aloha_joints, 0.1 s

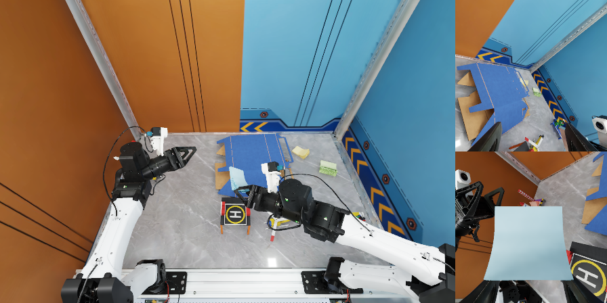R joints 58 61 54 -12 3 55, 204 5 284, 55 76 -34, 32 -57 -76, 69. L joints 1 63 56 -5 50 -36, 333 186 335, 65 -75 -14, -47 -54 70, 67. Camera -135 49 875, 65 1 -76, 0 -100 -1
[0.024, 1.095, 0.970, -0.087, 0.872, -0.622, 0.71, 1.007, 1.058, 0.935, -0.210, 0.052, 0.962, 0.74]

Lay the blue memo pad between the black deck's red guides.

[0.117, 1.154, 1.037, -0.171, 0.861, -0.500, 0.66, 1.061, 1.105, 1.005, -0.354, 0.183, 0.975, 0.72]
